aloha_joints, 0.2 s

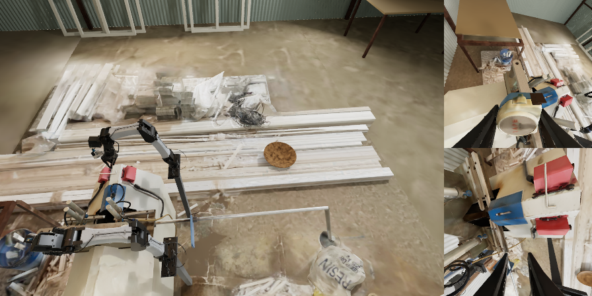R joints 3 104 97 -73 -19 17, 375 -233 181, 15 33 -93, -19 -92 -36, 32. L joints 6 100 117 -59 26 2, 455 279 363, 71 -37 -60, -26 -93 26, 59. Camera -273 641 1414, -5 -61 -79, -100 9 0
[0.096, 1.745, 2.038, -1.030, 0.456, 0.037, 0.63, 0.055, 1.821, 1.701, -1.267, -0.327, 0.301, 0.33]

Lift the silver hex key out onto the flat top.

[0.178, 1.792, 2.138, -1.231, 0.431, 0.151, 0.52, 0.048, 1.906, 1.752, -1.222, -0.203, 0.235, 0.33]
